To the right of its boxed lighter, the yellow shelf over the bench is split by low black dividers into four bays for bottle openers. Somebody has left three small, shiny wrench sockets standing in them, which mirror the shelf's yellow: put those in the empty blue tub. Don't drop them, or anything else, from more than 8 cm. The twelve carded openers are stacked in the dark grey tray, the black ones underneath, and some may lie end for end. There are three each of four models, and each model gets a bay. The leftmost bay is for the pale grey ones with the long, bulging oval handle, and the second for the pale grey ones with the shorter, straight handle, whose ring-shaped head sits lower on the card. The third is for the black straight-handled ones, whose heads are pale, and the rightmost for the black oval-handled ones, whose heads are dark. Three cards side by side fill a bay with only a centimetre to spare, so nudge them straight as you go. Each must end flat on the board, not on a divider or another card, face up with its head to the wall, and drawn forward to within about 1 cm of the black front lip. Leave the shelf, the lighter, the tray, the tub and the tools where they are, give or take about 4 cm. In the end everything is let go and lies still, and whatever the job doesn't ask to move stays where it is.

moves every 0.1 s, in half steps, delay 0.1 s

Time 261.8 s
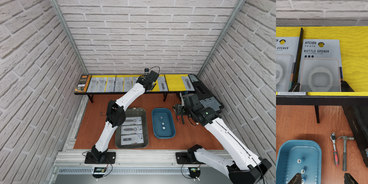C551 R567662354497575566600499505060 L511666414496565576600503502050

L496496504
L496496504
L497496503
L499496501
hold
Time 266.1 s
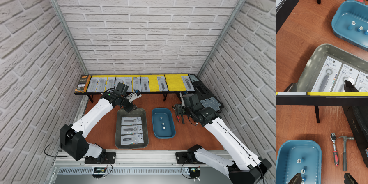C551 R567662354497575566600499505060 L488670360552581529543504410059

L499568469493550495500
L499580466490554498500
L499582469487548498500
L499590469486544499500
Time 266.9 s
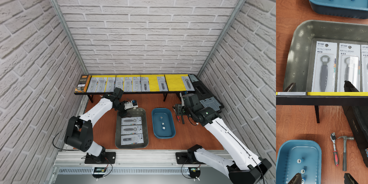C551 R567662354497575566600499505060 L482690355554584507511501401059

L516578485496514490500
L517568492495510488500
L517558492495508488500
L517542492495508488500
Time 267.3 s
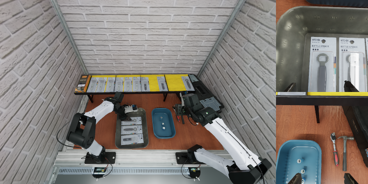C551 R567662354497575566600499505060 L482700355554584505508501400059

L516536488493506490500
L515536487493506490500
L514540482491506490500
L512542481489506491500
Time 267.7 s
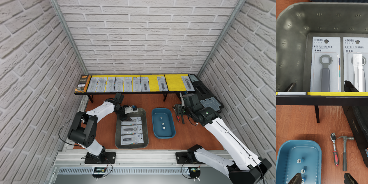C551 R567662354497575566600499505060 L482703356555584507507503400059

L512538481489506491500
L512536481489506491500
L514536479489506491500
L513530478489506491500
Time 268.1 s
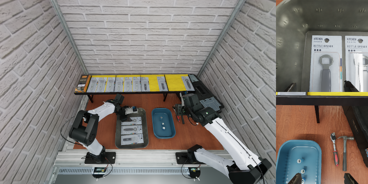C551 R567662354497575566600499505060 L482705356555583507507503400059

L513526478489506491500
L513522478489506491500
L511522477489506491500
L511522477488506492500
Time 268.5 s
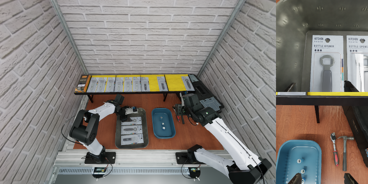C551 R567662354497575566600499505060 L482706356555583507507504400059

L510522475488506492500
L510518478489504494500
L508508485493504495500
L506500495
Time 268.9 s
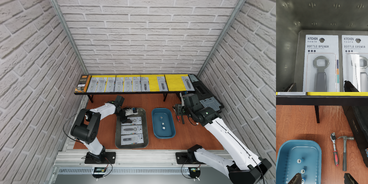C551 R567662354497575566600499505060 L483709353557582502506498400059

L504498499
hold
hold
hold
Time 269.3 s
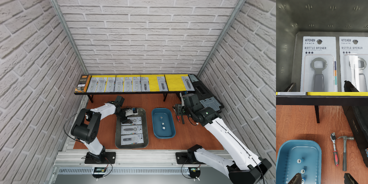C551 R567662354497575566600499505060 L484709353558581501505498400059

L499504501
L497510503
L497516503
L496520501
L497524500
L496526498
